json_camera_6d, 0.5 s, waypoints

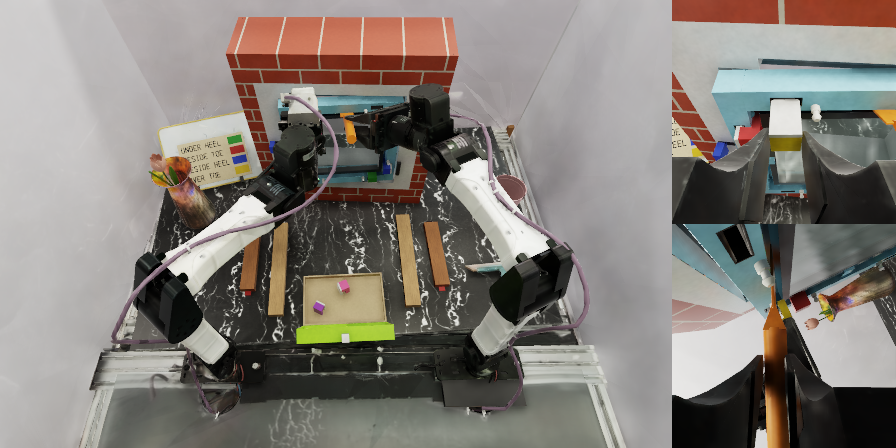R 37 -213 797, -63 -40 67, 4 84 54, 18. L -68 -219 824, -4 -84 53, 100 -5 0, 24. Camera 964, -4 -52 -85
{"right": {"position": [0.037, -0.213, 0.797], "rotation": [0.777, -0.369, 0.510, 0.044, 0.840, 0.541], "gripper": 0.018}, "left": {"position": [-0.068, -0.219, 0.824], "rotation": [-0.030, -0.533, -0.846, 0.999, -0.050, -0.003], "gripper": 0.024}}

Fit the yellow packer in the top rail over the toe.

{"right": {"position": [0.037, -0.213, 0.797], "rotation": [0.777, -0.369, 0.510, 0.045, 0.840, 0.540], "gripper": 0.000}, "left": {"position": [-0.069, -0.224, 0.828], "rotation": [-0.027, -0.535, -0.844, 0.999, -0.050, 0.000], "gripper": 0.000}}
